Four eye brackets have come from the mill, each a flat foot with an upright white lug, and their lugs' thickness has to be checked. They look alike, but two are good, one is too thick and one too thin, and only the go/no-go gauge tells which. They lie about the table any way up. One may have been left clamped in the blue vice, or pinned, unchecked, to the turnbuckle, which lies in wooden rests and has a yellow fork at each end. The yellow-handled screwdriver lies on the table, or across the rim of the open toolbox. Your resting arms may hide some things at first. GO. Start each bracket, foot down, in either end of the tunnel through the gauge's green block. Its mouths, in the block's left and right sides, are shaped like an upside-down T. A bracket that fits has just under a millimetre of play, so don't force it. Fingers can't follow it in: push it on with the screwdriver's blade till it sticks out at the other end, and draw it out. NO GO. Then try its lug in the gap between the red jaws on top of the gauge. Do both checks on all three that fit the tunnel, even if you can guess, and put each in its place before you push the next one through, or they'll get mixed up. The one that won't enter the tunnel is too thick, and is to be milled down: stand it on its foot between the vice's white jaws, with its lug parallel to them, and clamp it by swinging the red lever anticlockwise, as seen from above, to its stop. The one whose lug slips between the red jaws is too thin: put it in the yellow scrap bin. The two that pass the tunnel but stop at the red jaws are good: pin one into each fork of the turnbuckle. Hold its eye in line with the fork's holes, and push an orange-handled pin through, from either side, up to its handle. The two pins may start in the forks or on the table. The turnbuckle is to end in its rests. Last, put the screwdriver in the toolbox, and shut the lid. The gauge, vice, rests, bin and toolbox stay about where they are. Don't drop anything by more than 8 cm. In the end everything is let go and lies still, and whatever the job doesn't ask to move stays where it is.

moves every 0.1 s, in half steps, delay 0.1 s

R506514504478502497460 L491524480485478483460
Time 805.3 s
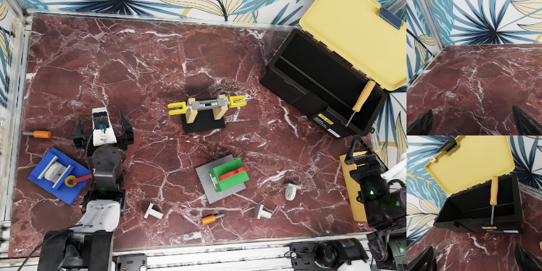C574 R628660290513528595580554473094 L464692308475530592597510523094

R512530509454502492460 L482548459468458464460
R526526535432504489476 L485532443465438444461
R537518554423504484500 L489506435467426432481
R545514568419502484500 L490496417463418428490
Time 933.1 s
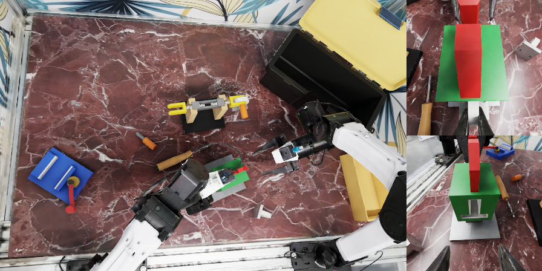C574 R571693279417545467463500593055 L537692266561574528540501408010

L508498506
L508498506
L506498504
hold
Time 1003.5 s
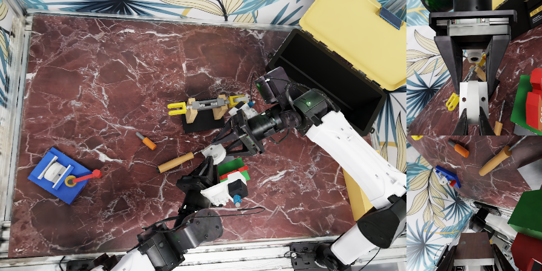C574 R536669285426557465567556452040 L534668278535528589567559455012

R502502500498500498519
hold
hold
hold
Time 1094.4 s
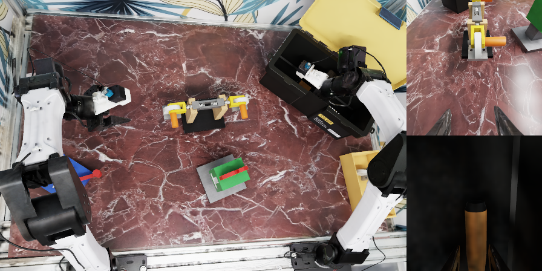C574 R626713346494597525559483579033 L481690311580557518521502402051

R500498508
R500498510
R500482504
R498466496500500500500
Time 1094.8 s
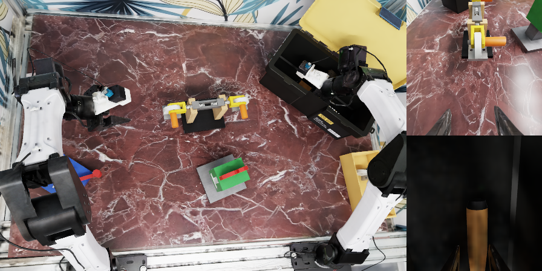C574 R626712345494597525559484579033 L481690311580557518521502402051

R498446494
R498430496
R498420496
R498414492
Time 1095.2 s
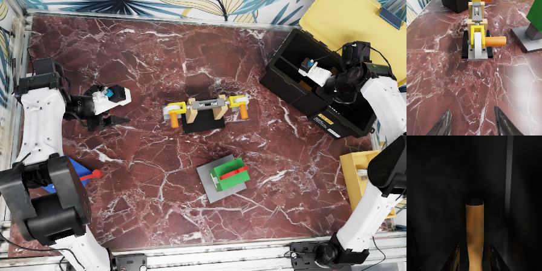C574 R626707345494597524559485579033 L481690311580557518521502402051

R498410490502500498500
R499408488
R499410486
R497414484
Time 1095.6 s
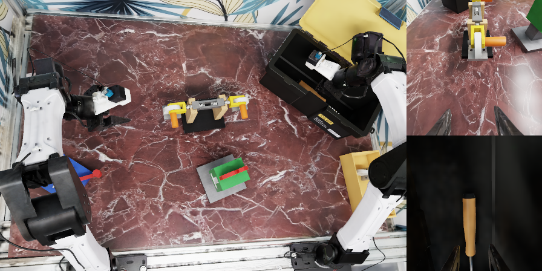C574 R627697346494597524560484579033 L481690311580557518521502402051

R497414488502500496500
R498412494506500496500
R502402496513504483508
R506398498519506471508
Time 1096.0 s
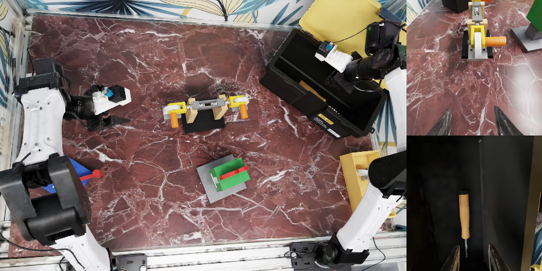C574 R627683347496596528559480578035 L481690311580557518521502402051

R500378508534510456505
R497350524551516446500
R490330542565520441500
R487326553575522442500
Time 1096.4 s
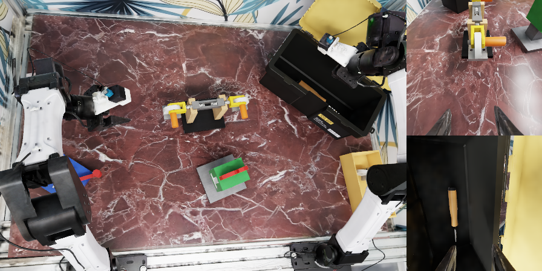C574 R625669347516590540553458574041 L481690311580557518521502402051

R487332565581524442500
R487332571585524444500
R491348572581522444500
R493360572577518446500
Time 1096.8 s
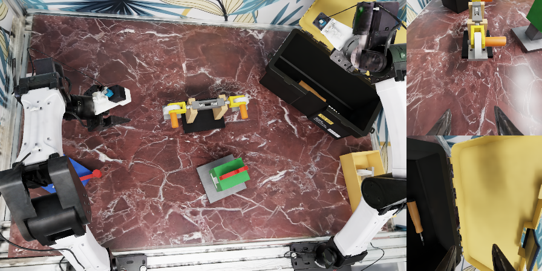C574 R618649356540564565539424552041 L481690311580557518521502402051

R507394570566514453500
R519416571558510463500
R531448556539508474500
R536474544525508481500
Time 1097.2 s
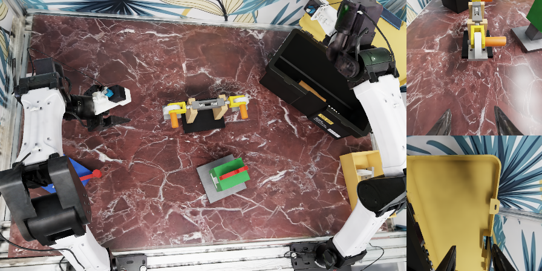C574 R617641367552537577519407531041 L481690311580557518521502402051

R531490530517508489500
R523506519508508492500
R511512515506506496500
R506510510506506498500
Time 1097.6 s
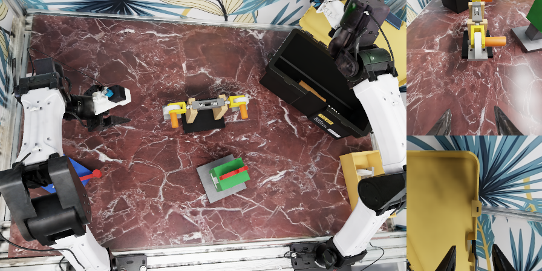C574 R620638370555528578514404525041 L481690311580557518521502402051

R506510510506506498500
R506510510506506498500
R504510508504504498500
R504506506
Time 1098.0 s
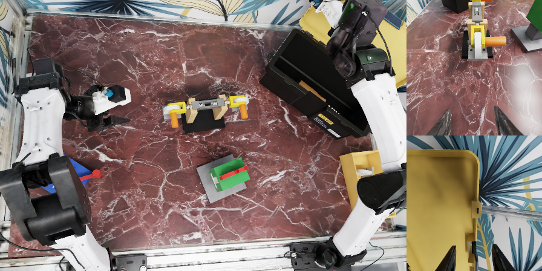C574 R620638371557527578513404524041 L481690311580557518521502402051

hold
R502494500
hold
hold
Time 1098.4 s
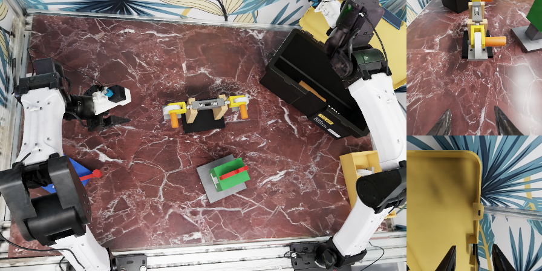C574 R620639371557526578513403522041 L481690311580557518521502402051

hold
hold
R515508513
R531514528
R544520540
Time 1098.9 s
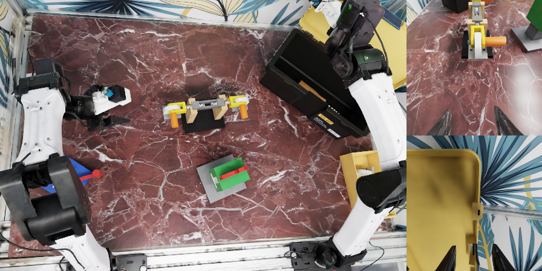C574 R622639372558526577513403522041 L481690311580557518521502402051

R544520548
R530510545504494504500
R514500541506492504500
R501498530506490504500
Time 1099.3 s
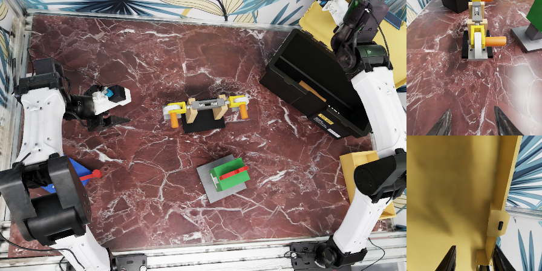C574 R631645378561527575513404524041 L481690311580557518521502402051

R495504522504492504500
R491510514504492502500
R489514512504494502500
R490514510502494502500
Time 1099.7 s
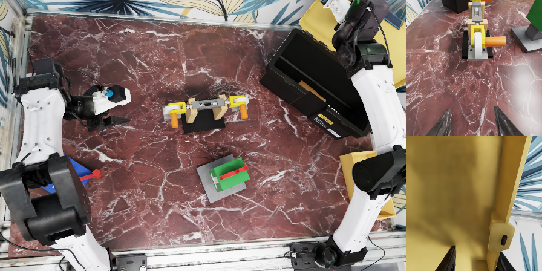C574 R631646380560526576513403522041 L481690311580557518521502402051

R490512506498494502500
R490512504496492502500
R490512504496494502500
R490512502496494502500
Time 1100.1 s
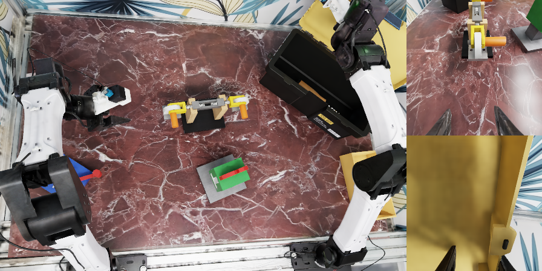C574 R632646381560524577514403520041 L481690311580557518521502402051

R490512502494494502500
R492512502494494502500
R490510502494494502500
R492512502496494502500
R492510500496494500500
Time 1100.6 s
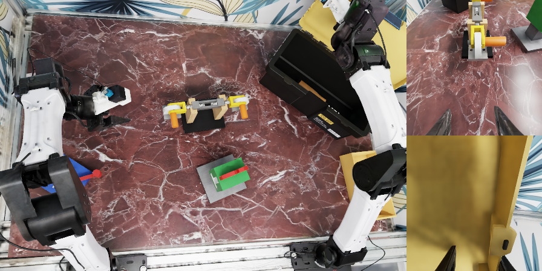C574 R632646381559524577514403520041 L481690311580557518521502402051

R494510500496496500500
R494510498494498500500
R496510498
R498508498
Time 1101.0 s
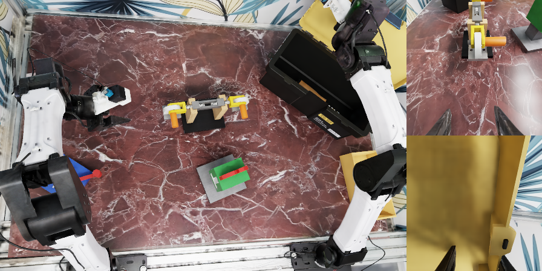C574 R632646381558524578514403520042 L481690311580557518521502402051

R498508498
R498508500
R498506500
R492504494498500500500
R489502487502500498500
R485502483
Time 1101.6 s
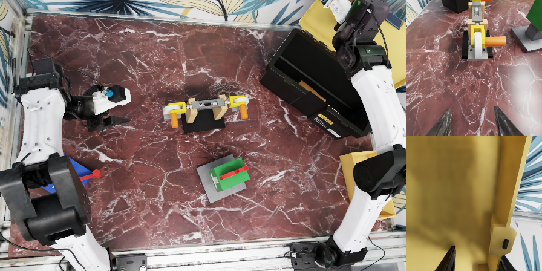C574 R631646381558525578514403521042 L481690311580557518521502402051

R481500479
R479498475502502494500
R479498473502504494500
R475498471504504494500
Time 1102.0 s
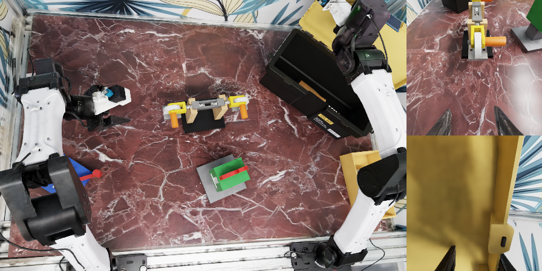C574 R630645379556523579514403519042 L481690311580557518521502402051

R473498471504504494500
R471498469504504492500
R472498467504504492500
R470498464506506492500
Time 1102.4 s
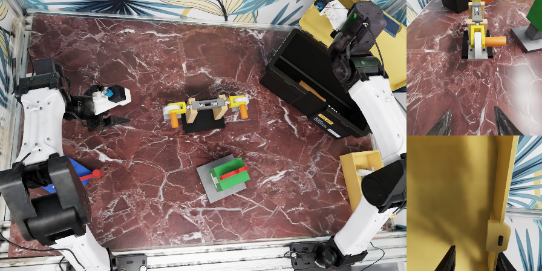C574 R627644375557520580512402516042 L481690311580557518521502402051

R470498464506504494500
R468500462508504494500
R466500462508504494500
R466502460510504492500
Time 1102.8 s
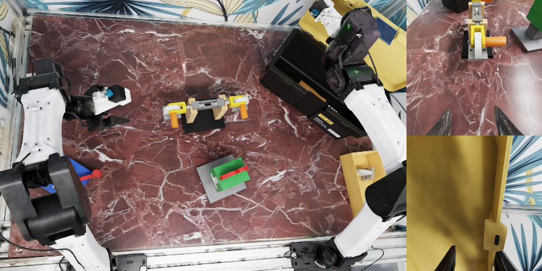C574 R624644370557517580510401513042 L481690311580557518521502402051

R466502460510504492500
R464504458510504492500
R464506458510504494500
R464512458508504492500
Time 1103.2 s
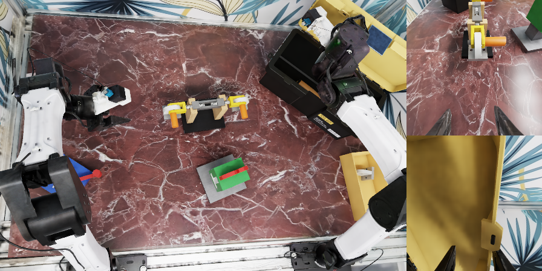C574 R619645364558512580508401509042 L481690311580557518521502402051

R466518458506502492500
R468522460502502494500
R468526460
R470526462498502496500
